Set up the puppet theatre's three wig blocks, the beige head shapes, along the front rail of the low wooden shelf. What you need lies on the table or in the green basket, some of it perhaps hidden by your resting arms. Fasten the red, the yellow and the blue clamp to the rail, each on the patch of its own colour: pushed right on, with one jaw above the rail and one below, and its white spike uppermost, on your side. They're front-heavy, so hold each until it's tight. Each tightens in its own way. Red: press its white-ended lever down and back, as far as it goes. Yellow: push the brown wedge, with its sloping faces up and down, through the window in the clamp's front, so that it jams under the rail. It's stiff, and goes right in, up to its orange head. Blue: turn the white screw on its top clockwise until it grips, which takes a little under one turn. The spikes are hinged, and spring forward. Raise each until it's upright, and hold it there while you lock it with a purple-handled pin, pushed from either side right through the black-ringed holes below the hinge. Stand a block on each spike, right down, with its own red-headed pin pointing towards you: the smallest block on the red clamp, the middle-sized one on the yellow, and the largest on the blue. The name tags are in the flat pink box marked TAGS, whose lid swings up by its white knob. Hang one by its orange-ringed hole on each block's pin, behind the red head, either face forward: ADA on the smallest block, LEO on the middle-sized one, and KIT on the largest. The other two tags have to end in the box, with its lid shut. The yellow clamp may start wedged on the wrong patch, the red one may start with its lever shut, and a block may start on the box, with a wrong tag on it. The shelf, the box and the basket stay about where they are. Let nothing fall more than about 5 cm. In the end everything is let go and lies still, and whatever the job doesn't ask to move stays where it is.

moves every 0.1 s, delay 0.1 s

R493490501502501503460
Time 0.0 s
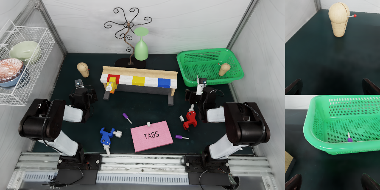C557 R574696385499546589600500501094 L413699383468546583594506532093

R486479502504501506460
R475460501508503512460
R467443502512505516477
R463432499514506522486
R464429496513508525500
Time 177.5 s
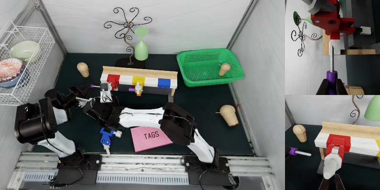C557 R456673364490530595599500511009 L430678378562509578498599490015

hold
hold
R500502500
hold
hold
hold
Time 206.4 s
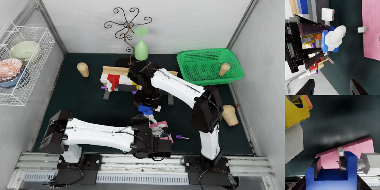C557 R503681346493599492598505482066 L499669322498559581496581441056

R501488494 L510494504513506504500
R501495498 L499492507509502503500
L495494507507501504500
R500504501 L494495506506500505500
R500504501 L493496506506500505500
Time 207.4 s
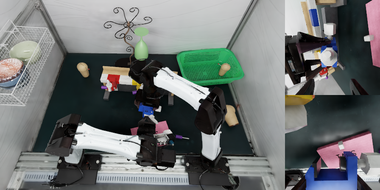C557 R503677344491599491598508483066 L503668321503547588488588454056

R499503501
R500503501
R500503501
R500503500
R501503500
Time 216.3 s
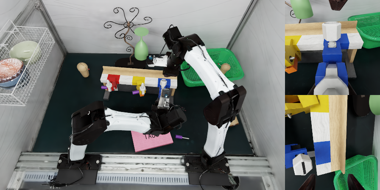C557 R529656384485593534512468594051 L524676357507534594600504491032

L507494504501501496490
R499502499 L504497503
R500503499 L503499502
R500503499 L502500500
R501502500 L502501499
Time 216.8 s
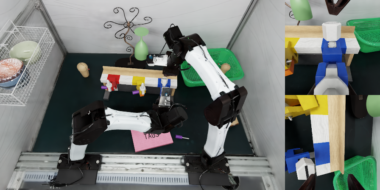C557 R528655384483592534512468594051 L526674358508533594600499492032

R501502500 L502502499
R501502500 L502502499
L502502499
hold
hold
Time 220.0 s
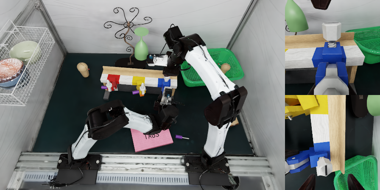C557 R528655384483593534513468594051 L529680370510512599599505490032

L494494505502499496490
L494494505502499496490
L494494505502499496490
L494495505502499496490
L495496504501499497490
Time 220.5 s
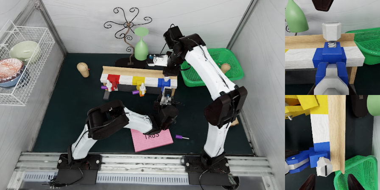C557 R528655384483593534513468594051 L529680370510511599599504490032

L495496504
L496497504
L496497504
R501507500497499498500 L496497504
R502514500494499497500 L496497504
R504522500490500495500 L496497504
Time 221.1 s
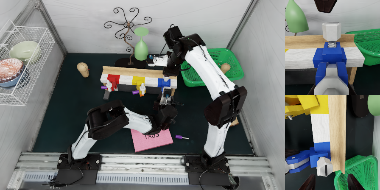C557 R528656384484593532513469594051 L529680370511510599599502489032

R505523500488500494500 L496497504
R503521499488499494500 L496497504
R503521497488499494500 L496497504
R502512496492499496495 L496497504
R502504495495499498495 L496497504
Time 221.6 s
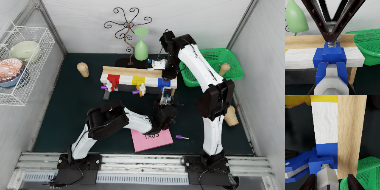C557 R530667385491598517512484598050 L529680370511510599599502489032

R501496497498499500494 L496497504
R500493499500499500494 L496497504
R499494500501499501494 L496497504
R499496499500499500494 L496497504
R499498499500499500494 L496497504
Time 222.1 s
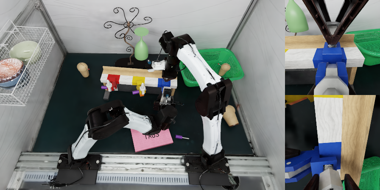C557 R530668384493599515511486598040 L529680370511510599599502489032

R499498500500499500494 L496497504
R499499500500499500494 L496497504
R499500500500500500494 L496497504
R499500500500500501494 L496497504
R499500502501500500494 L496497504
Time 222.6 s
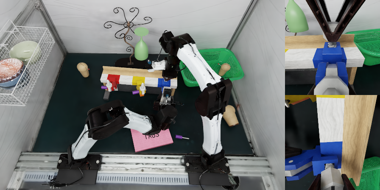C557 R530667384493599514511487599031 L529680370511510599599502489032

R499500502501500500495 L496497504
R499500502501500500495 L496497504
R500500502499521503507 L496497504
R500500502497543506500 L496497504
R500500501495561509500 L496497504
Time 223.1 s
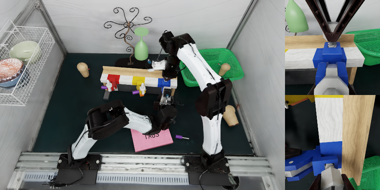C557 R530667384493599514518488598030 L529680370511510599599502489032

R500500501494571510500 L496497504
R500500501494575511500 L496497504
R499500501493578511500 L496497504
R500500501493579511500 L496497504
R500499501494580511500 L496497504
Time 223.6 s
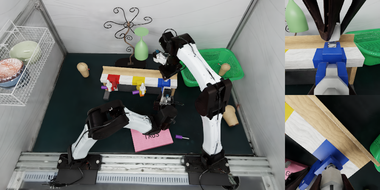C557 R530668384493599513584499554029 L529680370511510599599503489032

R500499501494580511500 L496497504
R499499501494580512500 L496497504
R499498502494580512500 L496496504500498497490
R499498501494581512500 L496496504500498496490
R498498501494581512500 L496496504500498496490
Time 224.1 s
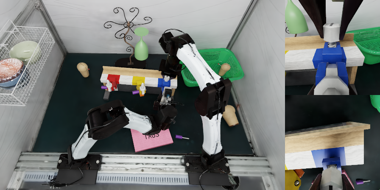C557 R531668384494599512593510466029 L529680370511510599599506489032

R498497501495581513500 L496496504500498495490
R498497501495581513500 L495497504500498495490
R498497502495581513500 L495497504500498495490
R497497501496559510500 L495497504500497494490
R497497501498538507500 L496497504500497494490
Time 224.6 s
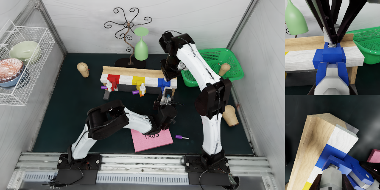C557 R531668384494599512528513405030 L529680370511510599599507488032

R497497501500521505500 L495498504500497494490
R497497502501512504500 L495498504500498494490
R498497501501507503500 L495498504500497494490
R498497501501505502500 L495498504499497494490
R498497501501503502500 L496498504499497494490
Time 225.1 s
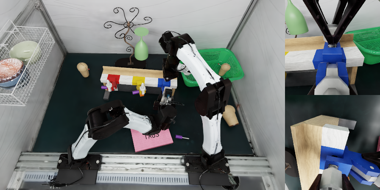C557 R531668384494599512504512401030 L529680370511510599599507488032

R498498501 L496498504499497494490
R499498501 L496498504499498495490
R499497501 L496498504499498495490
R499498501 L496498504499498495490
R499498501 L496498504499498495490
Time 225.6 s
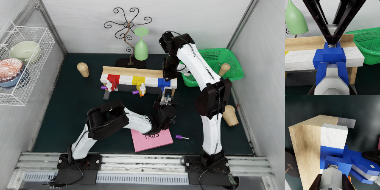C557 R531668384493599512501512401030 L529680370511510599599506489032

R499498501 L496498504499498495490
R500498502 L496498504499498495490
R500498502 L496498504499498495490
R500498502 L496498504499498495490
R500498502 L496498504499498495490
R500498502 L496498504499498495490
R500498502 L496498504499498495490
R500498501 L496498504499498495490
R500498501 L496498504499498495490
R500498501 L496498504500498495490
R500498502 L496498504500498496490
R500498501 L496498504499498496490
R500498501 L496498504499498496490
R500498501501499500518 L496498504499498495490
R500498501501500500518 L496498504499498496490
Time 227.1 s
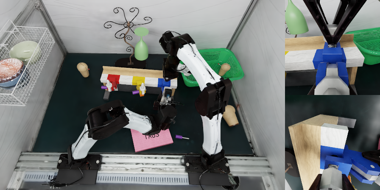C557 R531668384492599512501513401033 L529680370511510599599505489032

R501499499500500500511 L496498504500498497490
R504501494497500498500 L496498504
R504501494497500498500 L496498504
R503501494497500498500 L496498504
R504500494500478494500 L496498504
R505499494503456490500 L496498504
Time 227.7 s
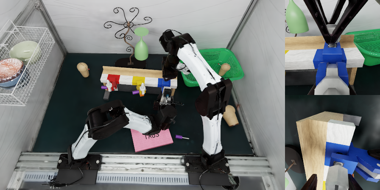C557 R530667386490598515503516401047 L529680370511510599599503489032

R505500495505438487500 L496498504
R504500496506429486500 L496498504
R504501497506424485500 L496498504
R504503498506422485500 L496498504
R504503498506421484500 L496498504
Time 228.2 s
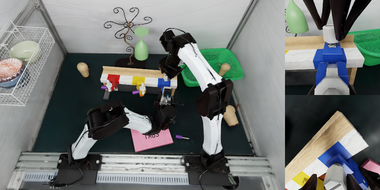C557 R530666385490598515569518430047 L529680370511510599599503489032

R503503499507420485500 L496498504
R503503499507420485500 L496498504
R502503499507419485500 L496498504
R502503499507419485500 L496498504
R502503499507419485500 L496498504
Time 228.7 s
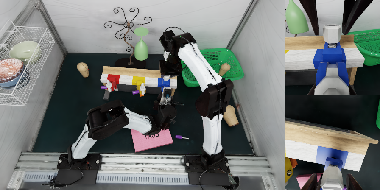C557 R530666385491598515598506518047 L529680370511510599599503489032

R502503499506419485500 L496498504
R501503499506419486500 L496498504
R501503498506419486500 L496498504
R500504498506420486500 L496498504
R500504498504442489495 L496498504
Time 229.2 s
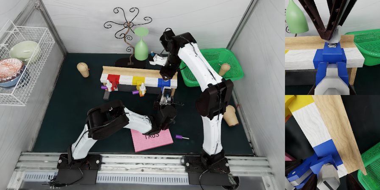C557 R530666385492598516541488590047 L529680370511510599599503489032

R500504498502463493495 L496498504
R500504498500481496492 L496498504
R499504498499490498492 L496498504
R499504498499495499492 L496498504
R500504499499498499492 L496498504
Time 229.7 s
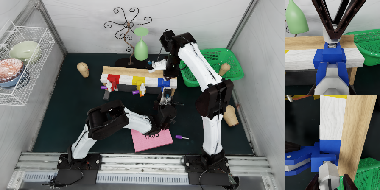C557 R531666384493599516502484599036 L529680370511510599599503489032

R500504500499499499492 L496498504
R500504501500500500492 L496498504
R499503502500501500492 L496498504
R500503502500501500495 L496498504
R500503502500501500495 L496498504
